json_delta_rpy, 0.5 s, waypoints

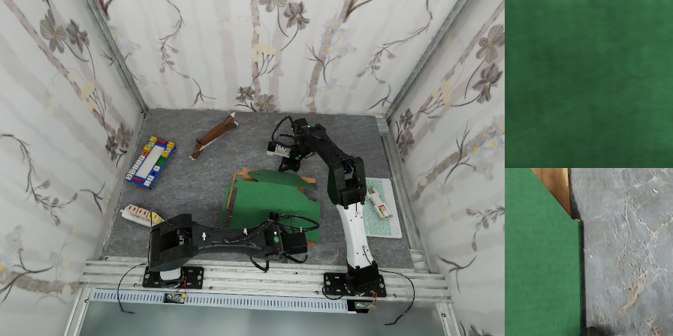R 435 -66 15, -15 50 -85, 95 -15 -26, 0. L 87 -12 61, 18 -3 -98, -15 -99 0, 81. Camera -122 33 974, 50 2 -86, 4 -100 0

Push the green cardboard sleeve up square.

{"right": {"position": {"x": -13.5, "y": -7.1, "z": -25.6}, "rotation": {"roll": -3.4, "pitch": 5.1, "yaw": 0.5}}, "left": {"position": {"x": 23.4, "y": -3.0, "z": 14.5}, "rotation": {"roll": -0.5, "pitch": -0.4, "yaw": -0.2}}}
